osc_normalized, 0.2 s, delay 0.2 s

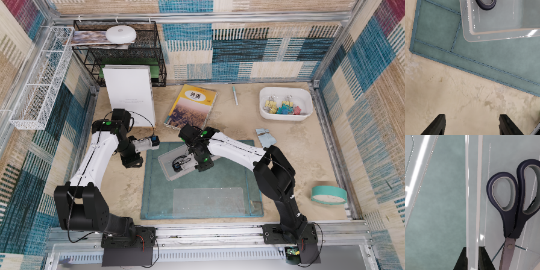R 265 38 64, -2 17 -99, 90 43 6, 8. L 271 272 137, 2 -12 -99, -93 -36 2, 53. Camera -87 11 997, 47 1 -88, -2 -100 -2

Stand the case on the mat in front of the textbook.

[-0.005, 0.001, -0.005, 0.003, 0.006, 0.000, 0.33, 0.007, 0.004, 0.002, 0.000, 0.000, 0.000, 0.51]
